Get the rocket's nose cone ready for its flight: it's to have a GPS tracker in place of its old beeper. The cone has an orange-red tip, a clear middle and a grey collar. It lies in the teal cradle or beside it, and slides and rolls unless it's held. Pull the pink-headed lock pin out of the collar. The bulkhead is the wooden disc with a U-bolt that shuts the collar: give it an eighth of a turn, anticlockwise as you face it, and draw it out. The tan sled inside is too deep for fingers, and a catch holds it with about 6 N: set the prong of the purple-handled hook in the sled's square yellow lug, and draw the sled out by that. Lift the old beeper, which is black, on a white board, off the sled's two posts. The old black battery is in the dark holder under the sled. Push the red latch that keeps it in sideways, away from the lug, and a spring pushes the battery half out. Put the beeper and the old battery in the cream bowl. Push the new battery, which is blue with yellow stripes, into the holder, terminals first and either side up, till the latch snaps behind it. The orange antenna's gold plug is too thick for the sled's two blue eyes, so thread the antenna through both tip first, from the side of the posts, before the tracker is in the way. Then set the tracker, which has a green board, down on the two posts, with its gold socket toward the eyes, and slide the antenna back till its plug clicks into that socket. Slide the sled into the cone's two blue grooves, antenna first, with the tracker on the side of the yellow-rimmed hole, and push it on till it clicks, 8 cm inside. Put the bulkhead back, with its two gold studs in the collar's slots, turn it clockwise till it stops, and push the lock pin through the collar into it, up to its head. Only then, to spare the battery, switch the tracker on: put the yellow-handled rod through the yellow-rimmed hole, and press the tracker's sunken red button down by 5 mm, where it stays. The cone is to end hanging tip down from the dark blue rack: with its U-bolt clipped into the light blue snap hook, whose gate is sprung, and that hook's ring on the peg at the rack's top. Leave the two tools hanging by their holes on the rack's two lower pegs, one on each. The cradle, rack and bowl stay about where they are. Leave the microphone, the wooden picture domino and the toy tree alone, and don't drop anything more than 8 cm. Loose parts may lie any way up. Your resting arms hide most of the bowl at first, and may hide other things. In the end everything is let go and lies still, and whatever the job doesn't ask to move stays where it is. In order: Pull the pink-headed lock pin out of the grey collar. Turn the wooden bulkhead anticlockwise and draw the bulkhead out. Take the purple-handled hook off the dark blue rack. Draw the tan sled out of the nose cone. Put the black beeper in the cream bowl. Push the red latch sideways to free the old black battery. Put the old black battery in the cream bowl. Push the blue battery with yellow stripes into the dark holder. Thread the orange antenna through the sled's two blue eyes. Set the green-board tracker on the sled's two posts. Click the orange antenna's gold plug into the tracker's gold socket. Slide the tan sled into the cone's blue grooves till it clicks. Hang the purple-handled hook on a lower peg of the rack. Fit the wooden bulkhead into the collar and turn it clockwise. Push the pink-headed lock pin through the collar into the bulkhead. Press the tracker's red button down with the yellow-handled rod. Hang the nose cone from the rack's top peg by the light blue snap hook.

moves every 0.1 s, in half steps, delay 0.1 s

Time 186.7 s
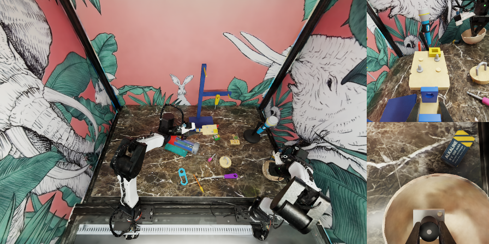C552 R629714327504595531598502482020 L526680374598518511504535407020

R508514503
R505514503
R505512503
R505512503
R505510503
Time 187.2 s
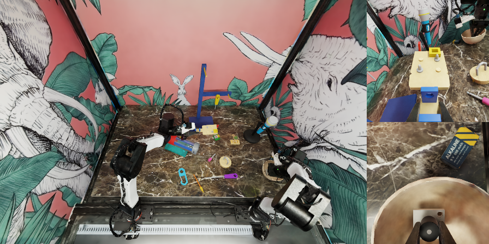C552 R629718328504595531598502482020 L526680374598518511504535407020

R505504503
hold
hold
hold
hold
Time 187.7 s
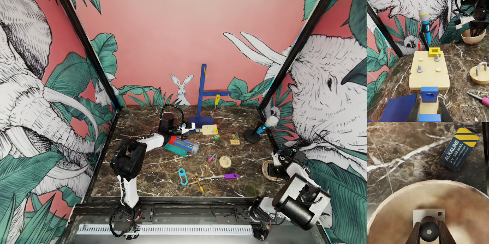C552 R630719328505595532598501482020 L526680374598518511504535407020

R500498497502500499514
R499498498502500499514
R499498498502500499513
R501494502
R503494503
R501494502
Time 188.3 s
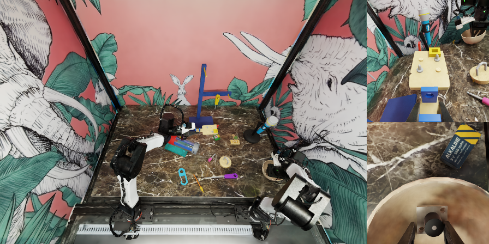C552 R630720328505595532598501482033 L526680374598518511504535407020

hold
hold
hold
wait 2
R499452496496498498500
R501402492495496497500
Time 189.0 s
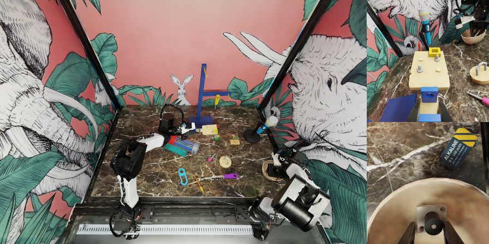C552 R630719328506594533598500482033 L526680374598518511504535407020

R486380502496486495500
R467386510497474497500
R434432509494460502500
R415460512491450505500
R414466519496446501500
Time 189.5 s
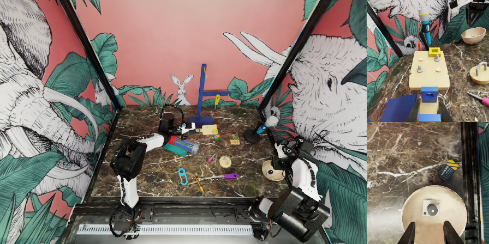C552 R627699332506593536600496494033 L526680374598518511504535407020

R419458528502444499500
R425456536503446497500
R429458537503446497500
R428458539505446496500
R428462536503444497500
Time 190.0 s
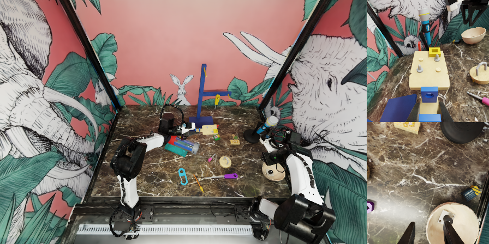C552 R612692338496593537596493529033 L526680374598518511504535407020

R428460536505444496467
R428458536505444496467
R426458537507444496486
R426458537507444496500
R426458537507444496500
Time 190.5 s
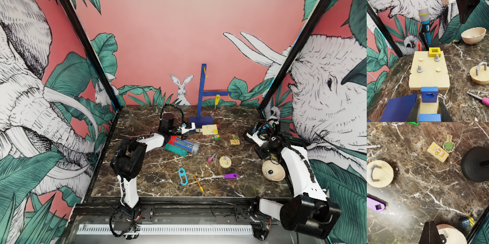C552 R599684346486591539579487559000 L526680374598518511504535407020

R426458537507444496500
R425458536509444498500
R427458534509444498500
R425460533509442498500
R424458534509442498500
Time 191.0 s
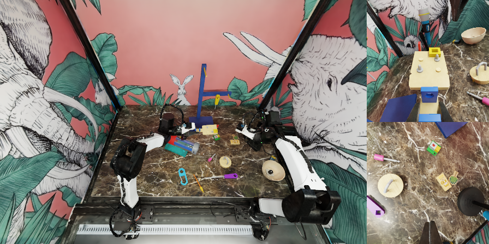C552 R586676355476589539555479581000 L526680374598518511504535407020

R422460533509442498500
R424460531509442498500
R423462530509442498500
R423462530510442499500
R423466527510442499500
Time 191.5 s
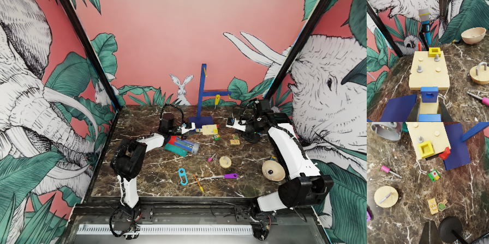C552 R572667363466587537524470592000 L526680374598518511504535407020

R427470526510446499500
R445482513504458499500
R453494516506468500500
R460504518506476500500
R460508524507480502500
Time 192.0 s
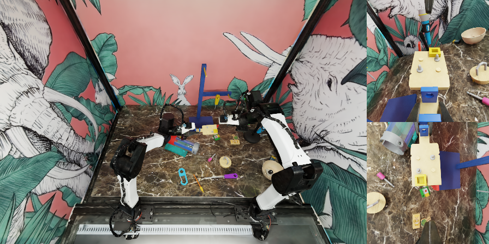C552 R562662369459585533499463593000 L526680374598518511504535407020

R466514524504486502500
R473516521503492503500
R479516515
R481520511498496501500
R482528507
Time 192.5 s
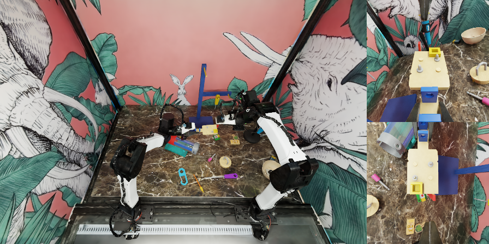C552 R559664372457584534494461592000 L526680374598518511504535407020

R482530507496498501500
R485534507493500501500
R488528508493500501500
R488520508
R490518506
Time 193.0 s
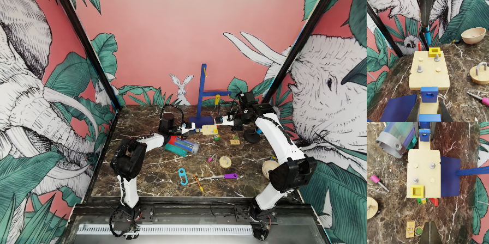C552 R558666372457584533494461592000 L526680374598518511504535407020

R490516504
R490514504
R490514504
R491512502
R494508502
hold
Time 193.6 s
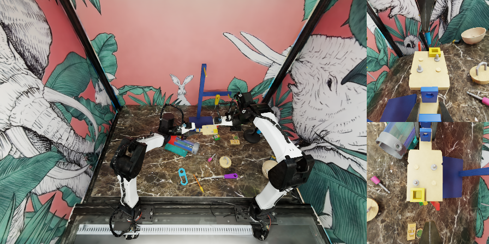C552 R557668373457585531494463593000 L526680374598518511504535407020

hold
hold
R494508502500502500500
R488518508
R484526509
R485528510
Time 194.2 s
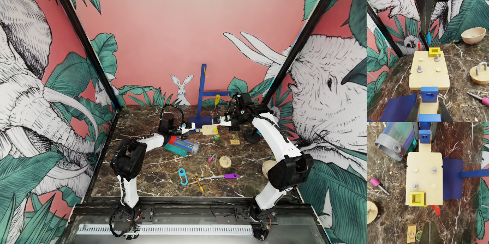C552 R555670373457585531494464593000 L526680374598518511504535407020

R489526512
R494522511
R497510515
R499498520504504499500
R506494519500502497500
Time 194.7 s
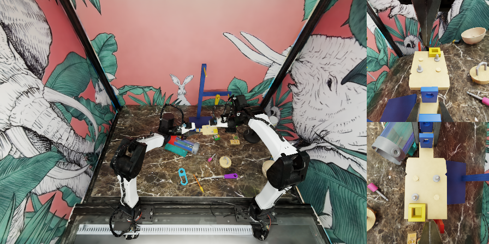C552 R552674374456585530494464593000 L526680374598518511504535407020

R510490518499502498500
R509486516
R506492513
R502490517504500499500
R502490517
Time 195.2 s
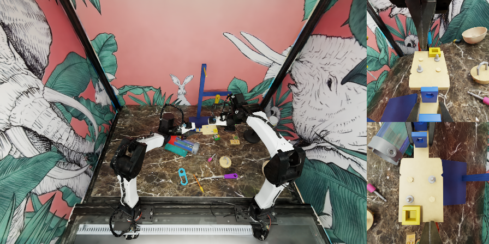C552 R552674377456585528494466594000 L526680374598518512505535407020

R502488514 L502498496
R505486515506500500500 L502498496
R505486515507500499500
R505486515507500499500
R503486513507500499500
R502488511506500500500
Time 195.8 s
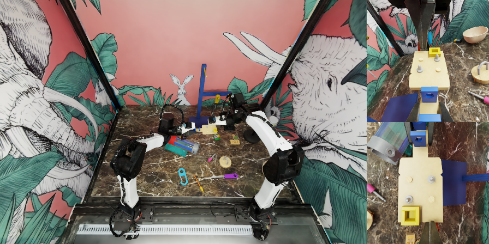C552 R552674377456586528494467594000 L526680375598518513506535407020

R504490510
R504492507 L502500496
R505496506 L502500496
R504498505
hold
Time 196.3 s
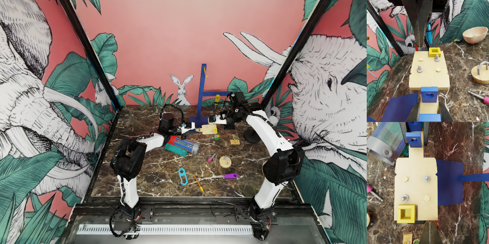C552 R552673378456585529494465594000 L526680375598518512505536407020

hold
R506494479
R510486457497500500500
R533480450497498503540
R549474450498496504540
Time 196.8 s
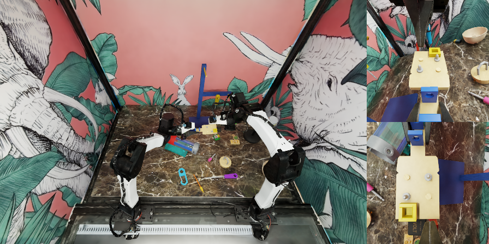C552 R553673377456585529494465594006 L526680374598518512505535407020

R550478454500496506536
R532494475502490517512
R507514481497484527506 L500502506
R494522487495480531500 L499502508501494502490
R490520488494478536500 L499502508501494502490
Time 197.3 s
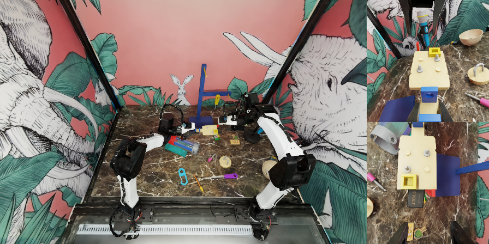C552 R563670376451581532496461592049 L526679373598517509503534406019

R487524485493478538500 L499502508501494502490
R485528479489478539500 L498502507
R482522476489482530500 L498500507
R482516476489482530500 L498500504
R485514473488482535500
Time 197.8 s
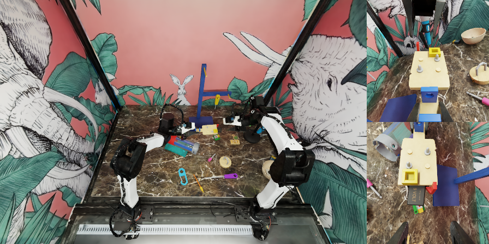C552 R564673377435571528495459591049 L526680374598518511505535406019

R491516474486482536500
R489518472484486527500
R483512468484488519500
R477506464485492513500
R481506466484494512500
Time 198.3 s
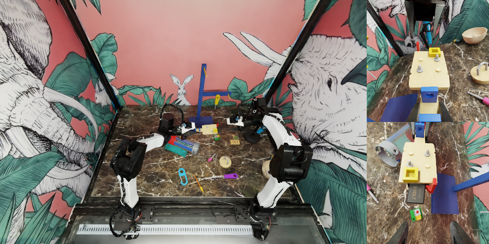C552 R566674379426562525495458591049 L526680374598518512505535406020

R483508468484496512500
R484508466484496509500
R485508471485496507500
R490504479490498504500
R492500488494498502500
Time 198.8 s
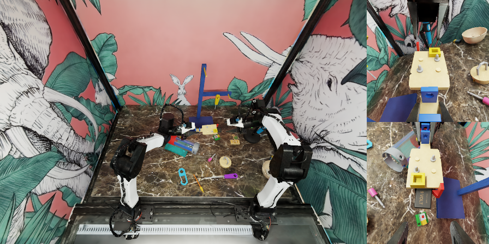C552 R564675376423561521495462592049 L526680374598518512505535406020

R496500493
hold
hold
hold
hold
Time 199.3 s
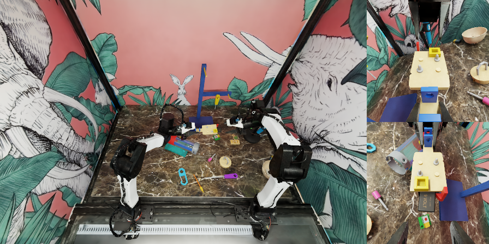C552 R563675375422560519495464593049 L526680374598518512505535406020

R493514504
R484524506499500498500
R480532507497500497500
R488520513
R492520518502504496500
R494520518502506496500
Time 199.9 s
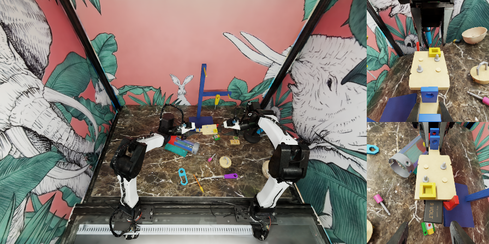C552 R560678373422560516493466594049 L526680374598518512505535406020

R493520517499506496500
R493518517500506494500
R494518518500506494500
R496520517500506494500
R499514514502504496500
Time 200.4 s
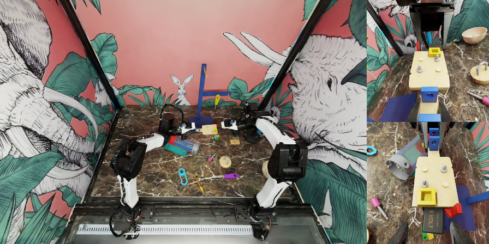C552 R557680374421560516493466594049 L526680374598518512505535406020

R500508513
R502506511
R504506510
R504506510
R506506510
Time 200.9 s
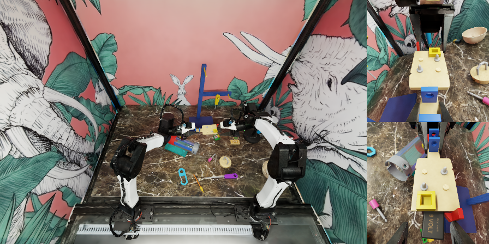C552 R556680374421559516493466594049 L526680374598518512505535406020

R506506510
R506506510
R505506509
R504506507
R504504505
R501504502
hold
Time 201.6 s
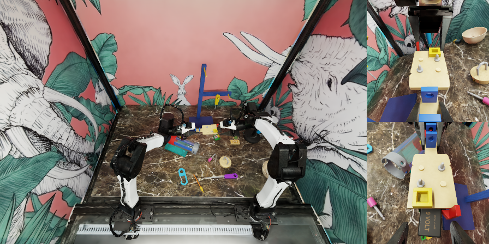C552 R556681375423561518494465594049 L526680374598518512505535406020

hold
R500500500498498501460
R500500500500498503460
R500500500500498503469
R500500500500498503476
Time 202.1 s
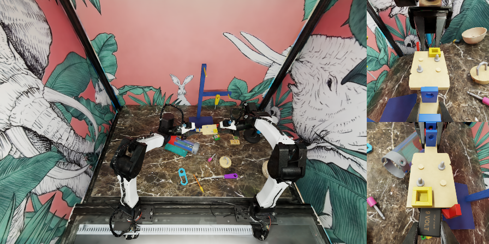C552 R556681376423561518494465594025 L526680374598518512505535406020

R500500500500498503476
R500500500498500501476
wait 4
R518490500500498503490
R540484497500498506490
R566474493500500503490
R589466490500506500490
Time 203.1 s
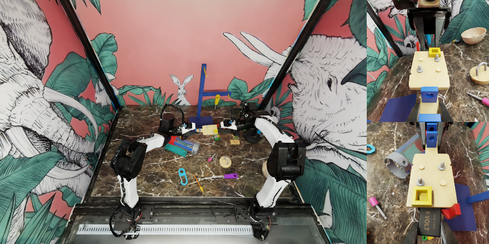C552 R558681375421560515493467594025 L527680373598517511504535407020

R583470495502508496490 L495502504
R562470480493516492490 L496504501
R541474459484522490490 L500506500
R542474448477532488490 L500506500
R553468441474542485490 L500506500
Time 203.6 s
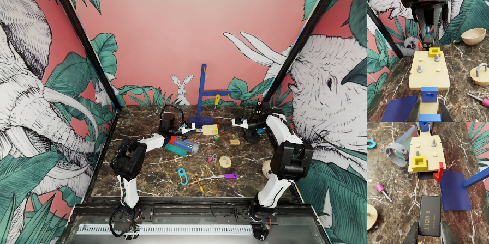C552 R571677374424561520501470595025 L527679374598517511504536407020

R559474443473548484490 L500504500
R558488445471550485490
R558502448468550485490
R559508449470552486490
R562512452471554485490
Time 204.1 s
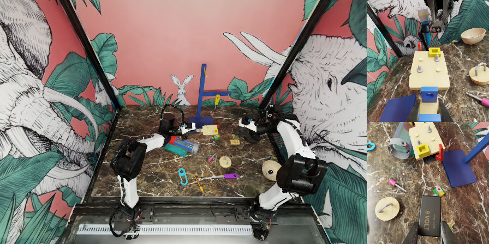C552 R581673365434570529525484595025 L526680373598518511504535406020

R563516451474556485490
R566518454477558483490
R568518460480558483490
R568518462483558483490
R568518465484558485490
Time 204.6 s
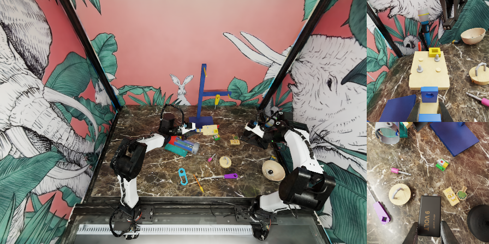C552 R592677355449579534554499584025 L526680373598518511504535406020

R565518462485558486490
R565518462485558486490
R566518464487558488490
R566518464487556488490
R566520464488556486490
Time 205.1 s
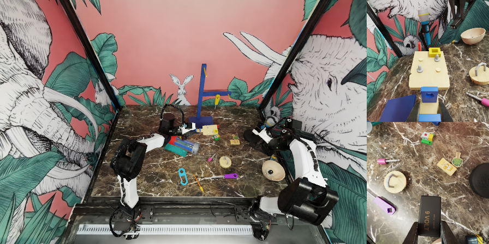C552 R602681347464585538578505562025 L526680373598518511504535406020

R565520462490558488490
R567520461491558487490
R568518462491558487490
R568518462491558487490
R568520462491558487490
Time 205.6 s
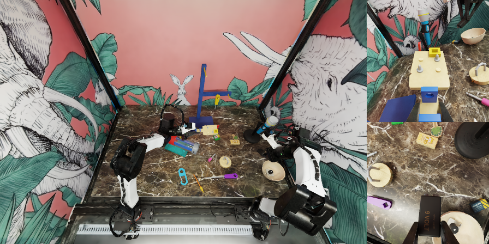C552 R612686339479590538594509532025 L526680373598518511504535406020

R567520461494558487490
R567520461495558485490
R568518462495558485490
R568518462494560484490
R571518463496560483490
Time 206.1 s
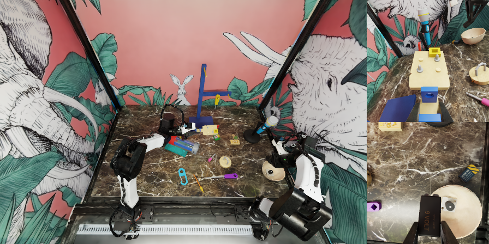C552 R621692331493593536600508499025 L526680373598518511504535406020

R571518460496560483490
R568524462498556483490
R566530467498552483490
R550544478500538484490
R541546489501526486490
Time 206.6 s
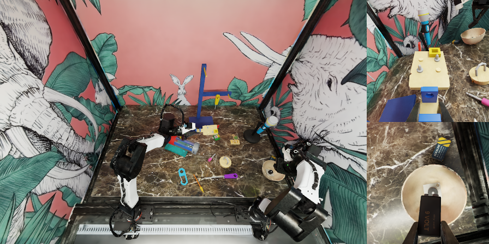C552 R629699323505595530594506467025 L526680373598518511504535406020

R533544498503516485490
R532536504503512485490
R531524505503510485490
R528520505504508486490
R525516505505506485490
